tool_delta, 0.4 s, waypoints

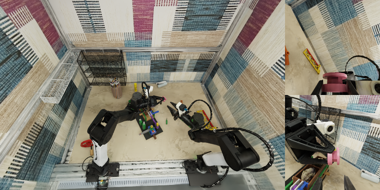R 182 665 445, -69 -11 71, 72 -21 67, 31. L 127 654 483, 97 0 26, 11 -90 -42, 33. Camera 889, 0 78 63, 100 0 0

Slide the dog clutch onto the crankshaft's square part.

R428549514484445522501 L451520378520492530467
